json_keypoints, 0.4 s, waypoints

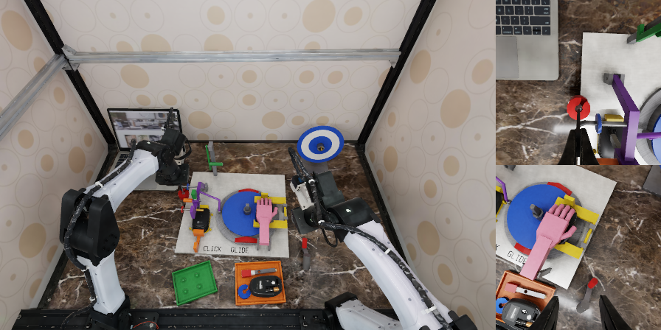R 242 -211 201, 46 19 -87, 37 -93 0, 42. L 421 185 135, 30 -1 -95, -2 -100 0, 4. Camera -135 -54 879, 65 0 -76, -1 -100 0
{"right": {"points": [187.1, -233.1, 305.1, 230.9, -182.1, 201.0, 253.9, -239.5, 201.0]}, "left": {"points": [384.4, 185.9, 248.9, 420.6, 173.2, 134.6, 421.1, 197.0, 134.5]}}

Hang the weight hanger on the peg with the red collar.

{"right": {"points": [187.0, -233.0, 305.2, 230.8, -182.1, 201.1, 253.8, -239.5, 201.1]}, "left": {"points": [364.1, 228.0, 254.7, 400.5, 216.4, 140.5, 401.4, 236.4, 140.4]}}
